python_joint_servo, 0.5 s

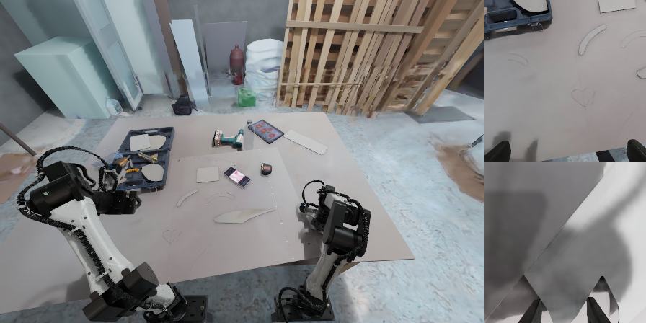R joints -23 115 70 -48 9 -69, 303 -388 -6, -9 -14 -99, 72 -69 3, 37. L joints 42 88 115 -95 19 39, 253 384 334, 48 -1 -88, -2 -100 0, 94. Camera -60 -2 872, 68 -1 -74, -1 -100 0
right.servo_j([-0.397, 1.999, 1.230, -0.832, 0.162, -1.199])
right.gripper.move(0.037)
left.servo_j([0.730, 1.540, 2.007, -1.653, 0.330, 0.681])
left.gripper.move(0.094)

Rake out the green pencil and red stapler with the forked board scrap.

right.servo_j([-0.380, 2.133, 1.410, -0.976, 0.134, -0.806])
right.gripper.move(0.000)
